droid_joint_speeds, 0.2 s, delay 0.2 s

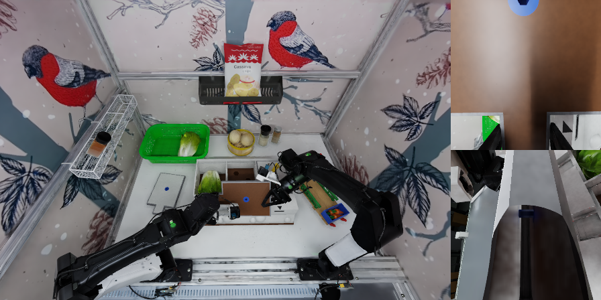R joints 23 92 75 -77 -55 -45, 194 -74 205, -37 74 -57, 76 -11 -64, 20. L joints -58 51 42 -33 -24 51, 206 110 206, 71 -36 -60, -65 -3 -76, 46. Camera -113 78 878, 65 -1 -76, -1 -100 0

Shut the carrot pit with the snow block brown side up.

[0.00, 0.00, 0.02, 0.01, 0.00, -0.01, 0.54, 0.01, -0.02, -0.02, 0.01, 0.02, 0.01, 1.00]
